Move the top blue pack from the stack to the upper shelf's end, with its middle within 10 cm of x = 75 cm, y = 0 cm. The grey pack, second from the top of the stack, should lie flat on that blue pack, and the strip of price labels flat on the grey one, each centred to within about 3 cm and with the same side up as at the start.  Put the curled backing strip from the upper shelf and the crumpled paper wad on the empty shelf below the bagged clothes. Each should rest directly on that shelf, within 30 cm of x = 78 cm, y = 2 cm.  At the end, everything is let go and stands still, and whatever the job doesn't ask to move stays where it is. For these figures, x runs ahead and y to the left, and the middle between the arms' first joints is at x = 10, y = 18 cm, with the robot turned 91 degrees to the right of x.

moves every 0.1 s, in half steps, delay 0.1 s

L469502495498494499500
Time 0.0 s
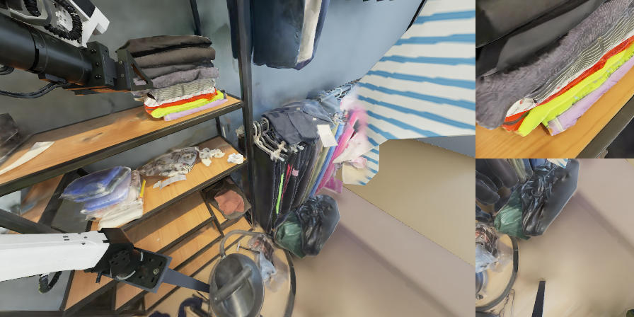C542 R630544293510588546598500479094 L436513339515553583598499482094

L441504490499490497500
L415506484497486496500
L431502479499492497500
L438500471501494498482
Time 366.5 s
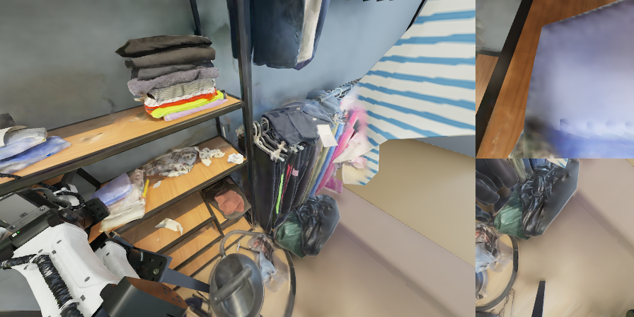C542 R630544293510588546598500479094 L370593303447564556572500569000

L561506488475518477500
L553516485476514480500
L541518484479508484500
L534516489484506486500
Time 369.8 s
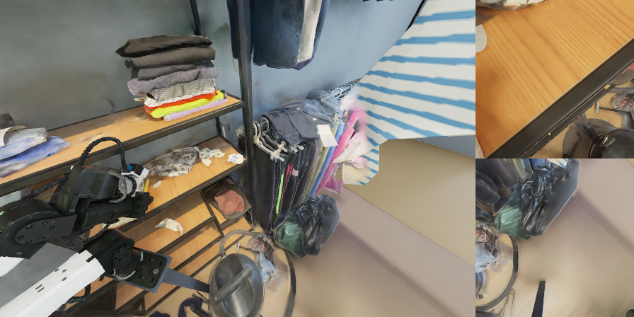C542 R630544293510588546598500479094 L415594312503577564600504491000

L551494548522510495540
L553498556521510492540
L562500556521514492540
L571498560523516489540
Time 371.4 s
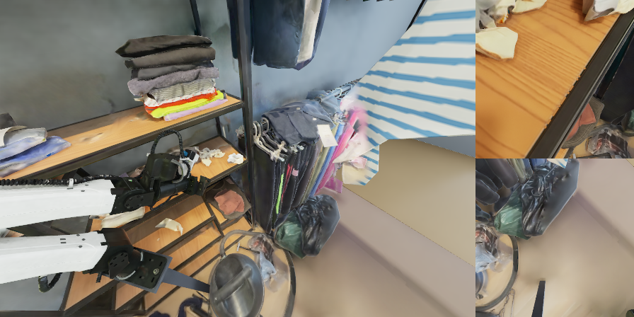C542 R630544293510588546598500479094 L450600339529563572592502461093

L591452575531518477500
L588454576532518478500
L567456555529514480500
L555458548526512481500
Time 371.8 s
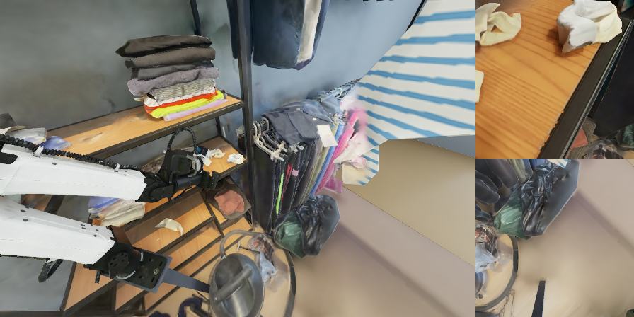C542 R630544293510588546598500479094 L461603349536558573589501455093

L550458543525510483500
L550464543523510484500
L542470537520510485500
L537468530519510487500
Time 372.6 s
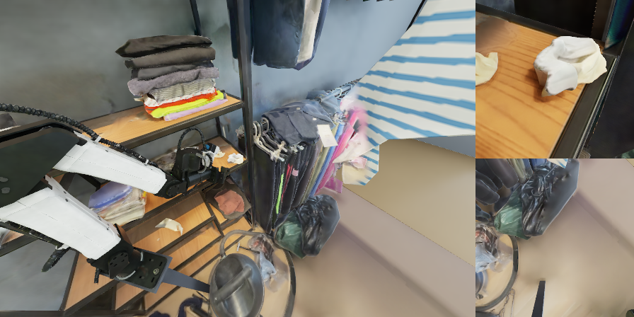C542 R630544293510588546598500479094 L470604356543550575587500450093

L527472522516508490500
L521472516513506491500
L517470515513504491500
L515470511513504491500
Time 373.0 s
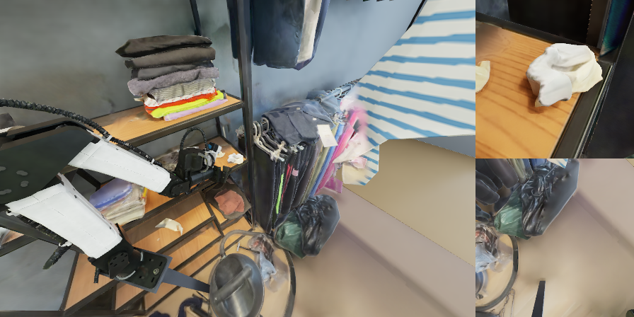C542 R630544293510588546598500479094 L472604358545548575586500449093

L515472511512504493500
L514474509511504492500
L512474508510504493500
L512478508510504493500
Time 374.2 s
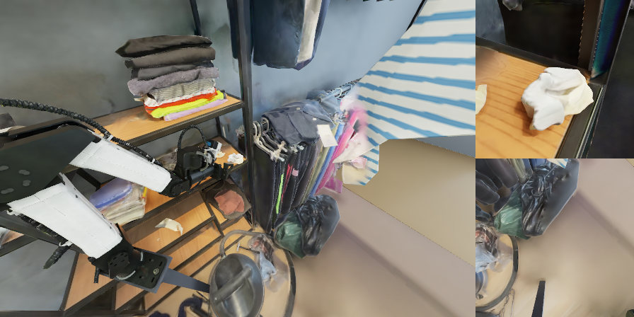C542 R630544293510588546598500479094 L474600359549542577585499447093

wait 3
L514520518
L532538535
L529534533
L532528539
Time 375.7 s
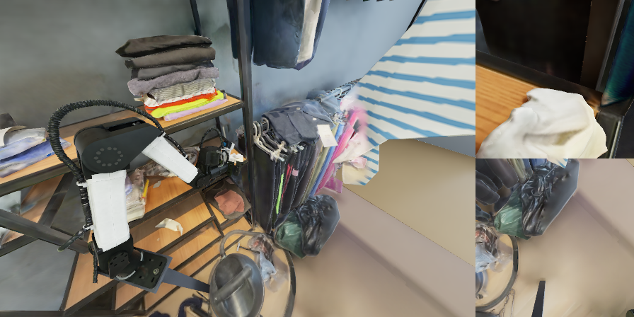C542 R630544293510588546598500479094 L485611373548543576585499447093

L509508519
L508510517
L504510511
L504508511
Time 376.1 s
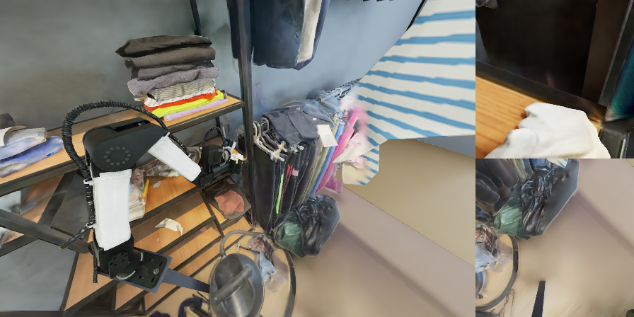C542 R630544293510588546598500479094 L487612376548542577585499447093

L503510512
L503510512
L501512507
L498514499
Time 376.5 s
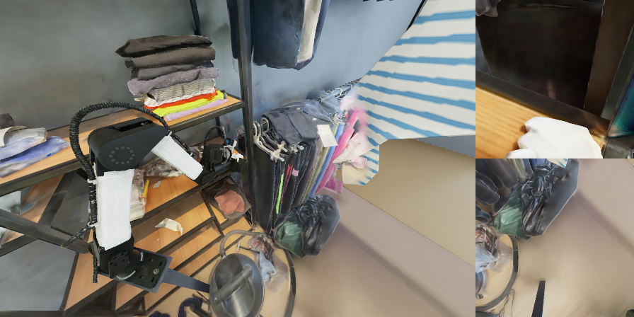C542 R630544293510588546598500479094 L488611378549540578585499447093

L497516496496500505500
L497516496496500505500
L497516496496500505500
L497514496496500505500
L497512496
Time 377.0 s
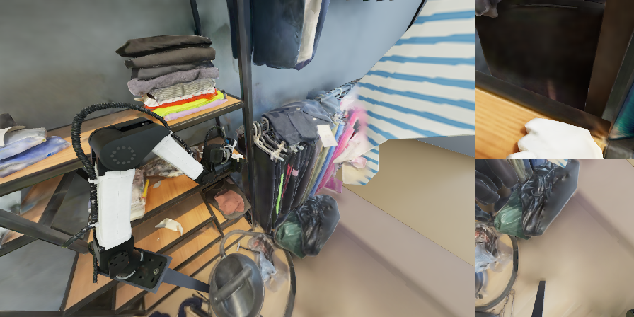C542 R630544293510588546598500479094 L488612378548541577585499447093

L499508497
L498506499
hold
hold
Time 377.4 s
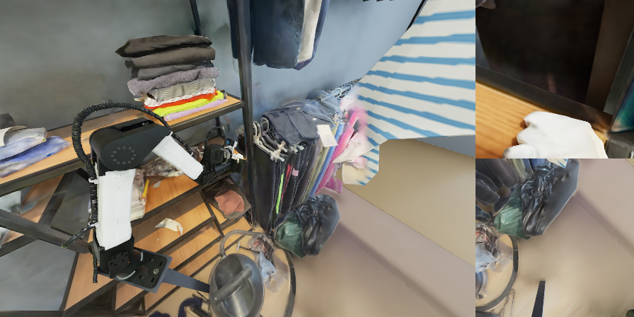C542 R630544293510588546598500479094 L487613378548542577585500447093

hold
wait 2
L500498500500500500495
L500498500500500500495
L500498500500500500494
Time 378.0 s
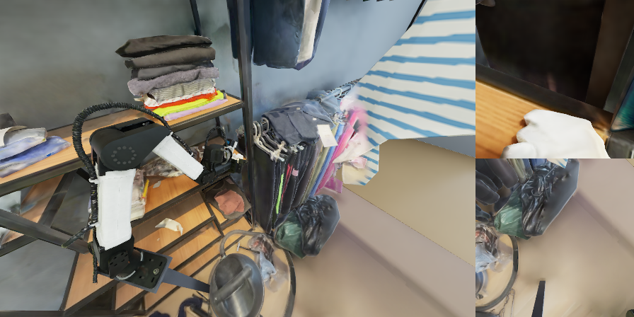C542 R630544293510588546598500479094 L487613378548543577585500447090

L500498500500500500494
L500498500501500498494
L500498500501500498494
L500498500501500498494
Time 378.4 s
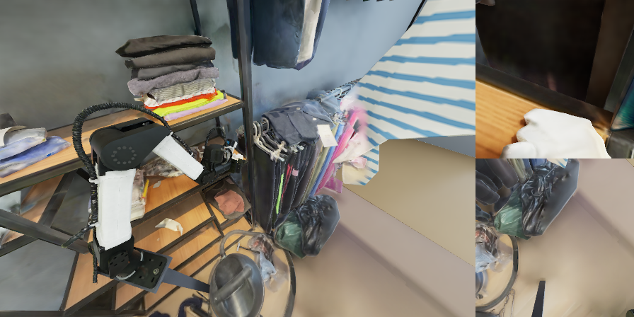C542 R630544293510588546598500479094 L487613378548543577585500447082

L500498500501500498494
L500498500501500498494
L500498500500500500494
L500498500500500500494
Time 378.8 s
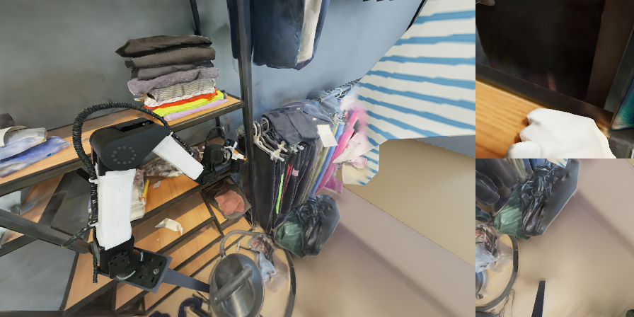C542 R630544293510588546598500479094 L487613378548543577585500447073

L500498500501500498494
L500498500501500498494
L500498500500500500494
L500498500500500500494
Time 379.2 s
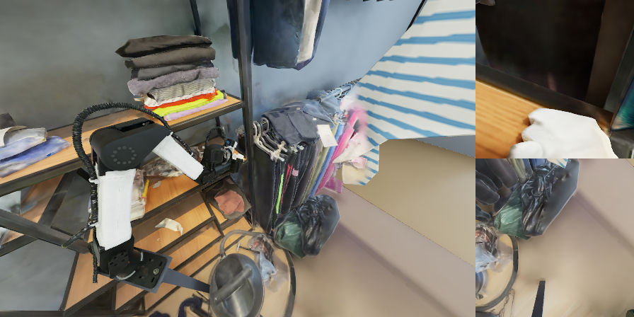C542 R630544293510588546598500479094 L487613378548543577585500447064

L500498500500500500494
L500498500500500500495
L500498500500500500495
L500498500501500498507
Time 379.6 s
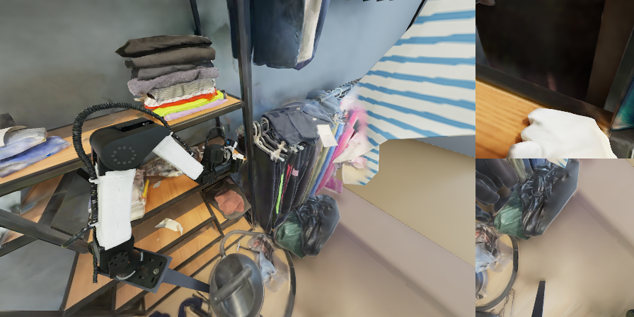C542 R630544293510588546598500479094 L487613378548543577585500447062

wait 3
L499486497
L498474495
L493460488504500497500
L486446478506500496500
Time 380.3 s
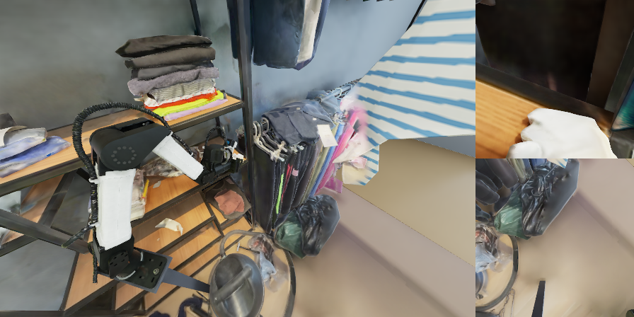C542 R630544293510588546598500479094 L487613378548543577585500447062

L488452479
L492466485
L496482489
L496490489
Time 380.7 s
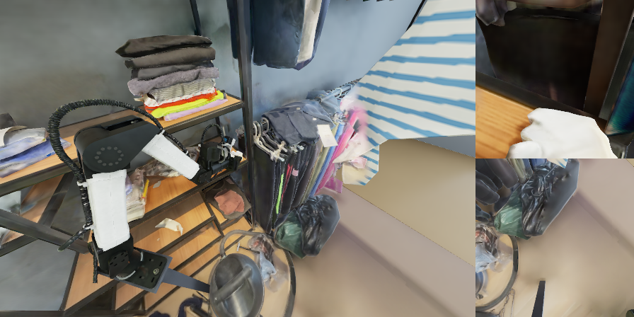C542 R630544293510588546598500479094 L486608377549540578585499447062

L496490489
L496490489
L497490492
L500490496
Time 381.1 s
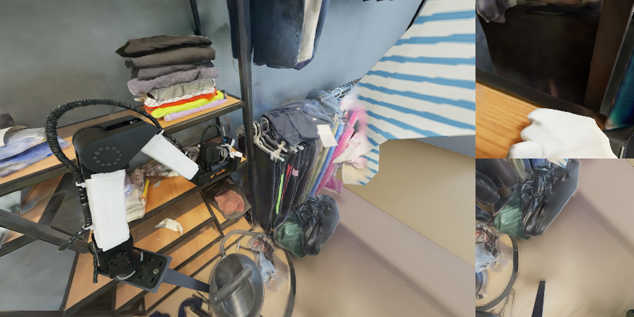C542 R630544293510588546598500479094 L486608376548540578585499447062

L502494496
L502502496
L499506497
L499506497
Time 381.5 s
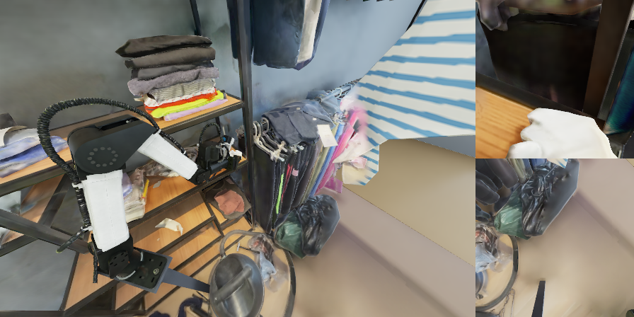C542 R630544293510588546598500479094 L485606376549539578585499447062

L499504497
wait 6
L493494472
L486486445502500496500
L485480433503500495500
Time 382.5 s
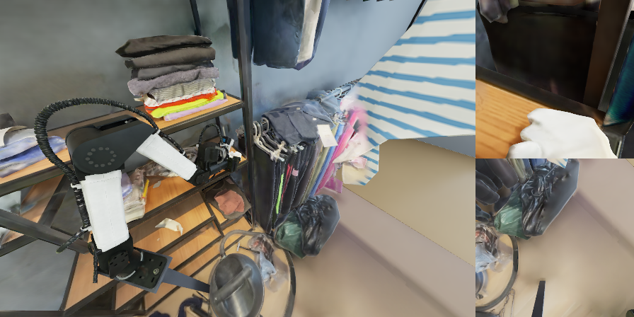C542 R630544293510588546598500479094 L484607373548541577585500447062

L495482431502490492500
L501486436501480489500
L502494439499476488500
L494508442496468489500
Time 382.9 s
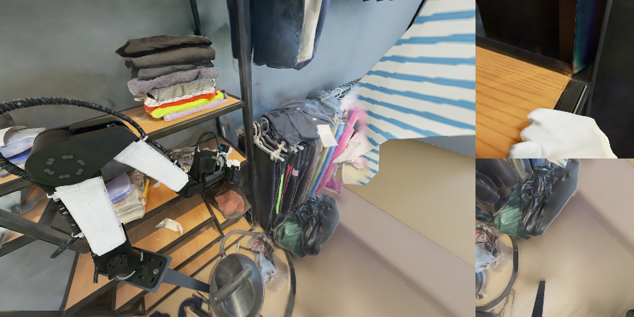C542 R630544293510588546598500479094 L483608359547545576585499447062

L483518446494460489500
L480524449493458490500
L469536453494454493500
L458550458495450497500
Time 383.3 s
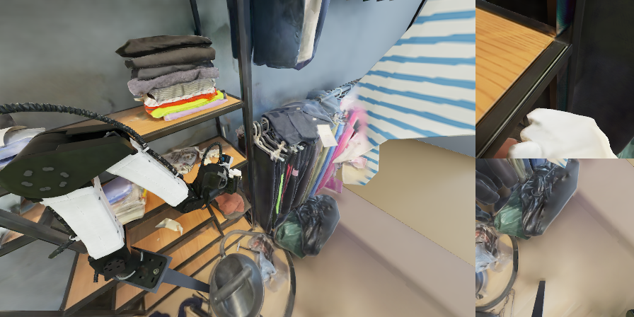C542 R630544293510588546598500479094 L484611347539547579590495458062

L451560464493452501500
L440580468493452506500
L430596470493450510500
L427598472494452513500
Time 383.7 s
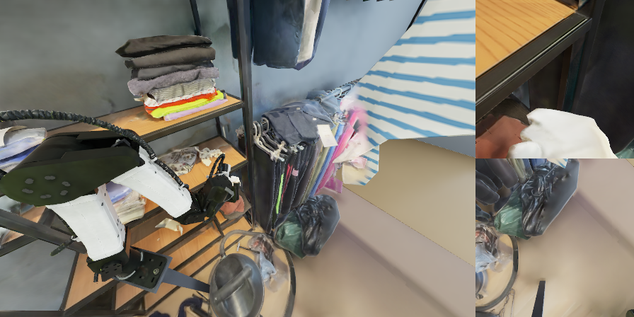C542 R630544293510588546598500479094 L480617341526548584596492475062

L423594475497454512500
L423588480501454512500
L424584482504454511500
L425584485506456511500
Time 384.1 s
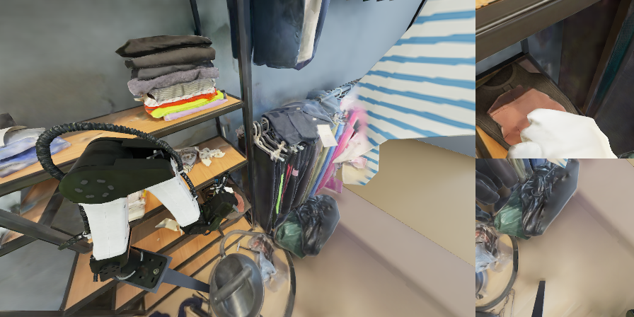C542 R630544293510588546598500479094 L471631336508552585600496493062

L429578491509458509500
L428576493511458510500
L424576493513460510500
L420574491513460510500
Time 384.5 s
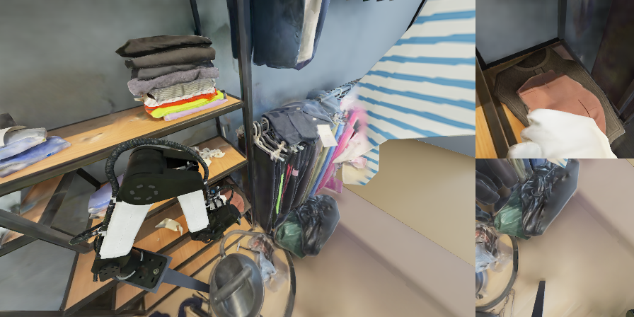C542 R630544293510588546598500479094 L462643334491552585599498511062

L416572492514462513500
L410570494514462513500
L405568495514462513500
L400566493513462515500
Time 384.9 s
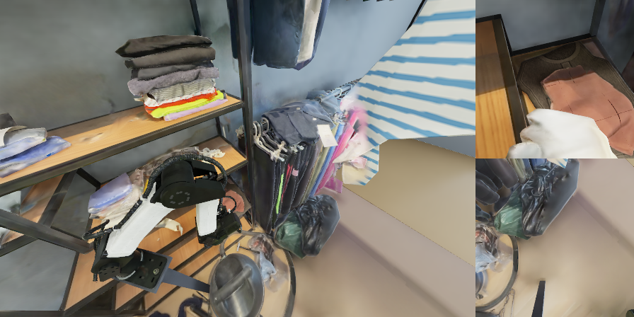C542 R630544293510588546598500479094 L455653333479549584597498525062

L391560498512460517500
L385556500510460516500
L386550498509462518500
L384548497507462519500
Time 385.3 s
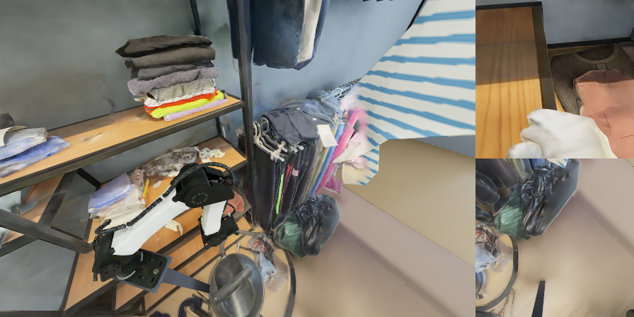C542 R630544293510588546598500479094 L443664333462547580589496545062

L390544495507464519500
L395538493504466520500
L413526488503476521500
L424520484501480521500
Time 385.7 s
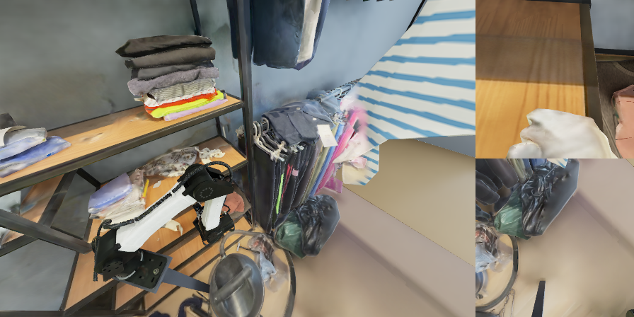C542 R630544293510588546598500479094 L432671334449546573580493560062

L429518482501484522500
L426518483499484522500
L427516481498484523500
L431512481498486523500
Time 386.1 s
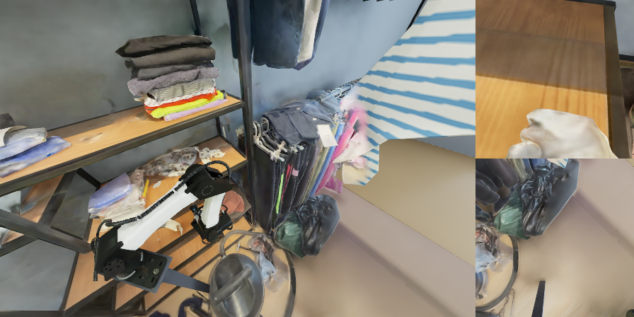C542 R630544293510588546598500479094 L427674335443546569574492567062

L440512481498488523500
L441510479497490525500
L439510478495490524500
L438510478495492524500
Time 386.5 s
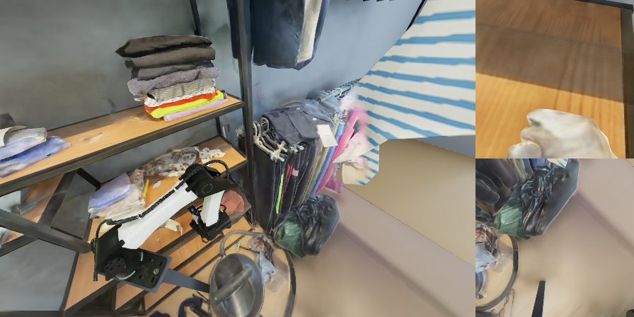C542 R630544293510588546598500479094 L424676335440545566570491571062

L442506477495492524500
L450504479495496524500
L458502481496498522500
L459502479495498524500
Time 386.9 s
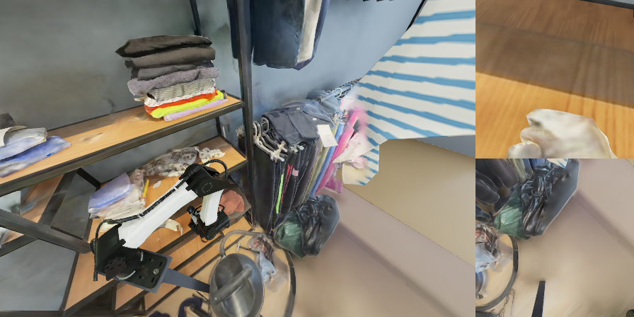C542 R630544293510588546598500479094 L421677335438545564568492573062

L459502479495498524500
L459502479495498524500
L461498480494500522500
L472494485495500515500
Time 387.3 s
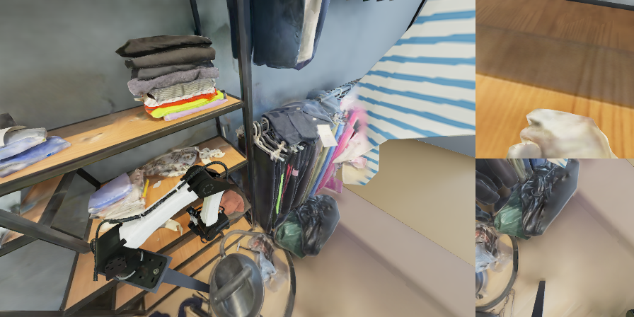C542 R630544293510588546598500479094 L419678334435542563568494573062

L485494493496500509500
L492496494497500505500
L494498495
L497500496
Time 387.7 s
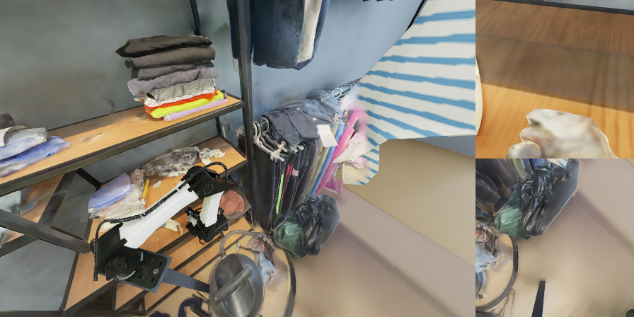C542 R630544293510588546598500479094 L417677333433540563568498573062

hold
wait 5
L488516507498496499500
L480528515
L478536523499494497500
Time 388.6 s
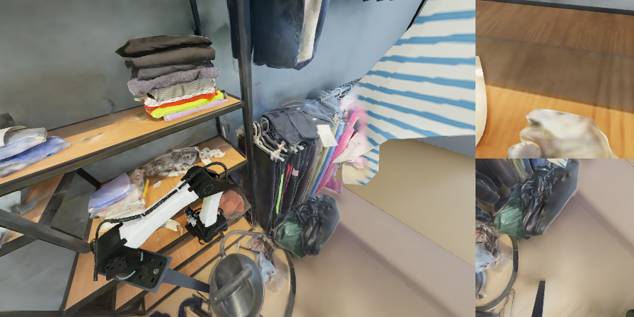C542 R630544293510588546598500479094 L415677332432539562567500574062

L498528528
L516524536506500492500
L523522540509502491500
L516524536508502493500
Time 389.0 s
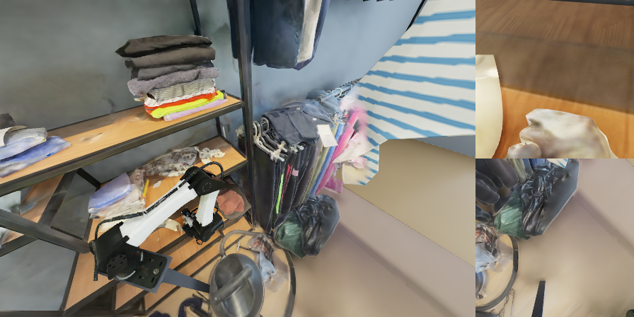C542 R630544293510588546598500479094 L410681332429540558564504577062

L510522531507500494500
L511520529507500494500
L519514531508502493500
L518512533508502493500
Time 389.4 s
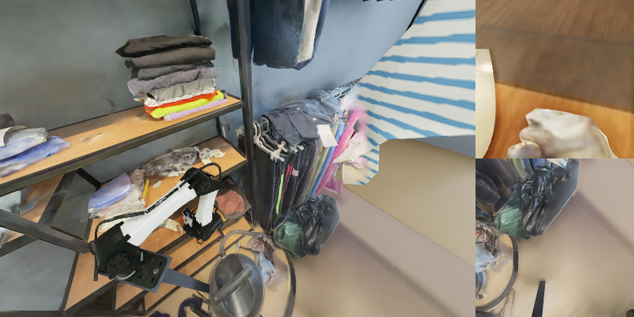C542 R630544293510588546598500479094 L409684334428540557563504578062

L516514532508504493500
L514516531510502493500
L516512527510502493500
L521506530510504493500
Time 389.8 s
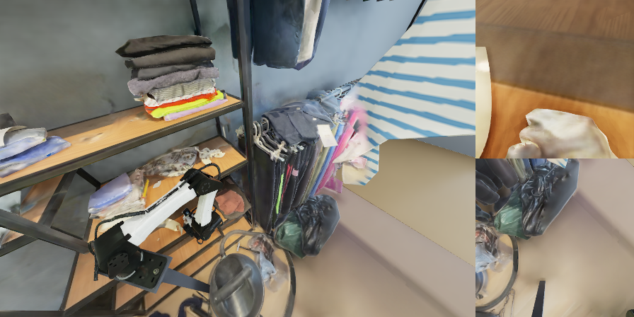C542 R630544293510588546598500479094 L408686334428540556563504578062

L522502528510504493500
L520502527510502493500
L519502525510502493500
L517500521507502494500
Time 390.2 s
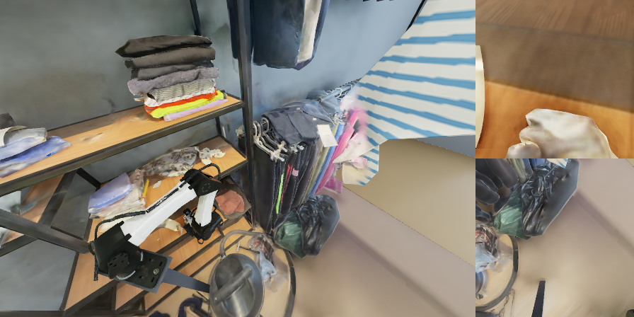C542 R630544293510588546598500479094 L409686335429540558564503577062

L511500514504502495500
L507500508
L505500504
hold
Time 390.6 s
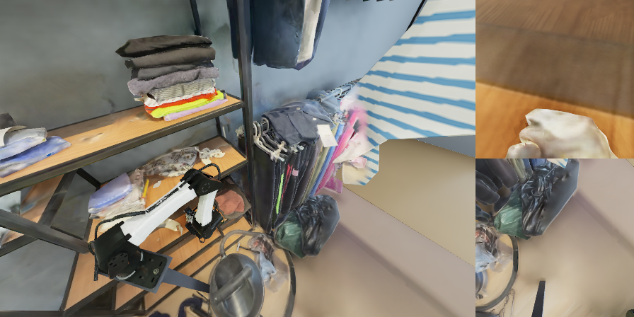C542 R630544293510588546598500479094 L410687337430540559564500576062

hold
hold
L501500503500500500524
L502500501500500500524
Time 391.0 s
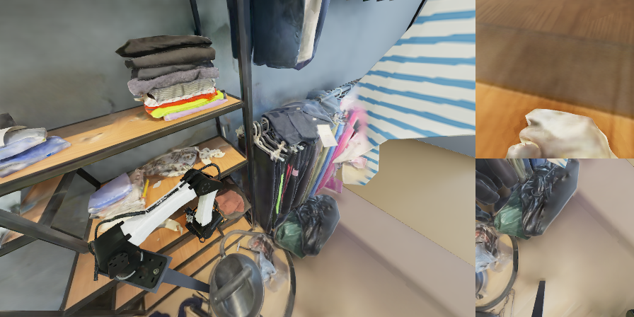C542 R630544293510588546598500479094 L410687338430540559564500576067

L502500501500500500513
hold
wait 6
L515490487
L530480474498500499500
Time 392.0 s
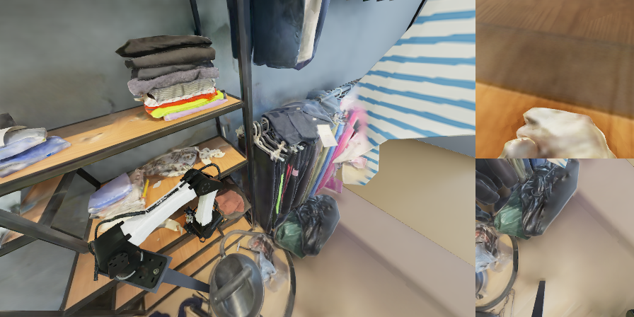C542 R630544293510588546598500479094 L410687338430540559564499577085

L551462457495502496500
L569446451494502493500
L566438449493502490500
L549438443489502490500
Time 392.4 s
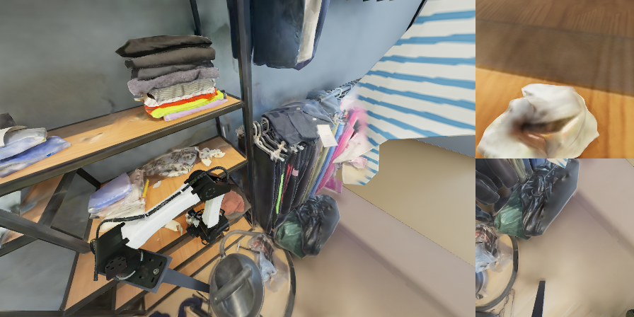C542 R630544293510588546598500479094 L420682333434541562568498573085

L514458451488496497500
L487474461488494501500
L480490473489492504500
L481492480489494504500
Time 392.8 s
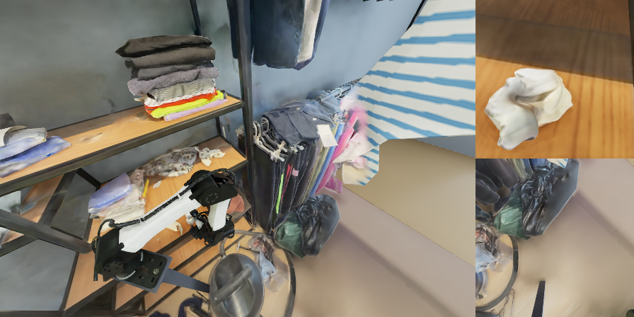C542 R630544293510588546598500479094 L426677329437545564570495572085

L484492482491496505500
L487492485492496503500
L490492489494498504500
L496494494
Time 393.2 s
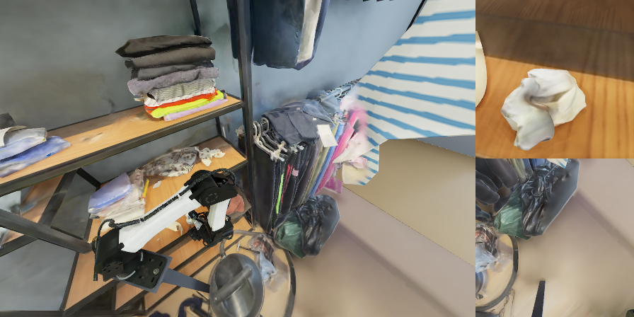C542 R630544293510588546598500479094 L424676327435545561568499573085

L501496498
hold
hold
hold
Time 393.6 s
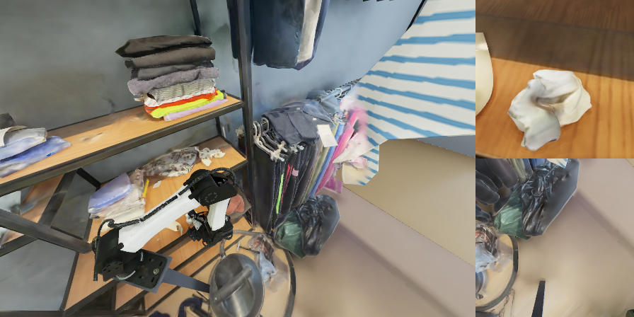C542 R630544293510588546598500479094 L424676327435546560568500574085

hold
hold
hold
hold
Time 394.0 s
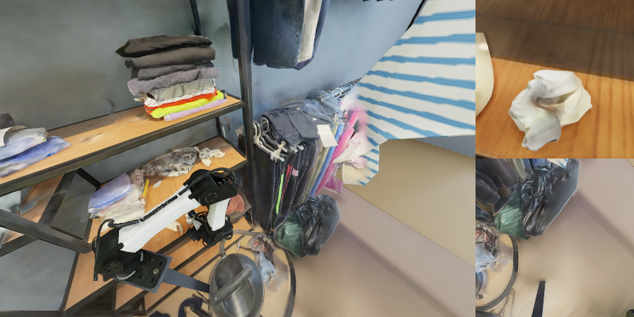C542 R630544293510588546598500479094 L424676327435546560568500574085

hold
hold
hold
hold
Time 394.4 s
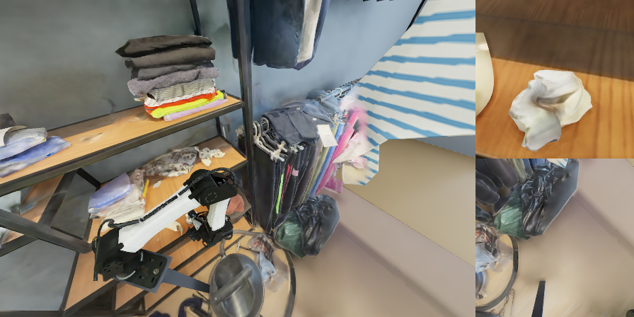C542 R630544293510588546598500479094 L424676327435546560568500574085

hold
hold
hold
hold
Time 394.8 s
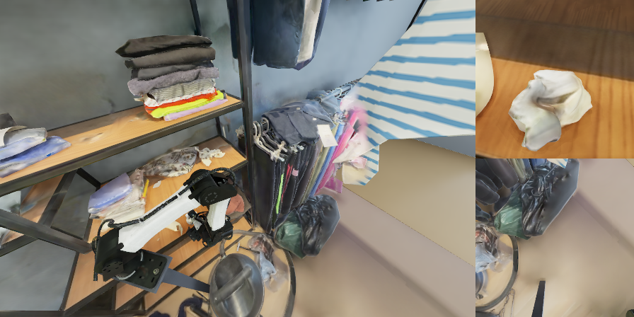C542 R630544293510588546598500479094 L424676327435546560568500574085

done
